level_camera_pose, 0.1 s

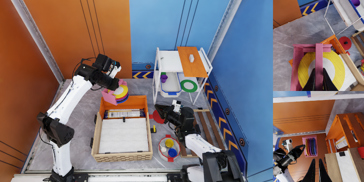R 111 681 473, -70 10 71, 1 99 -13, 7. L -118 600 557, 34 83 45, 87 -10 -49, 14. Camera 891, -1 76 65, 100 1 0
R528670368430510571501599487007 L471650389534583545587490451014

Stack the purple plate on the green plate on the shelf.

R518666367421510560504599489007 L471650389534583545587490451000
